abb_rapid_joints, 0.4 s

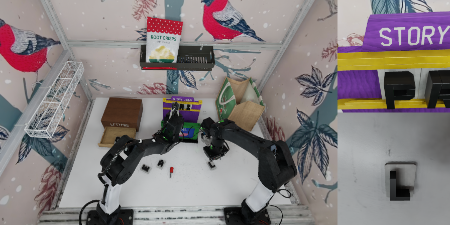R joints 27 99 71 -69 0 5, 246 -182 82, -13 -5 -99, 37 -93 0, 22. L joints -44 113 67 32 -37 -7, 467 13 183, 97 -7 -21, -8 -100 -3, 40. Camera -128 72 919, 63 -3 -78, -2 -100 2
T_ROB_R: MoveAbsJ [26.9,98.8,70.7,-69.1,0.1,5.1], vmax, fine, tool0;
T_ROB_R: g_MoveTo 21.9;
T_ROB_L: MoveAbsJ [-43.7,113.3,67.5,31.7,-37.4,-6.9], vmax, fine, tool0;
T_ROB_L: g_MoveTo 39.8;

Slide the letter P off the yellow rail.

T_ROB_R: g_MoveTo 22.9;
T_ROB_L: MoveAbsJ [-43.4,112.7,67.1,35.3,-37.1,-6.6], vmax, fine, tool0;
T_ROB_L: g_MoveTo 39.7;
